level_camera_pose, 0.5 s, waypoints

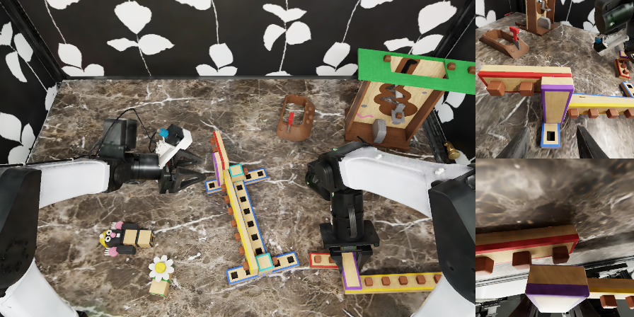R 225 659 149, 16 82 -55, 98 -19 0, 31. L -95 615 356, 91 37 17, 24 -15 -96, 48. Camera 712, -1 85 53, 100 1 0
R556665287516582445598481500031 L476654339591537517524485404048

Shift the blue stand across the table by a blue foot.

R557668286517579441598479500000 L476654339591537517524485404049
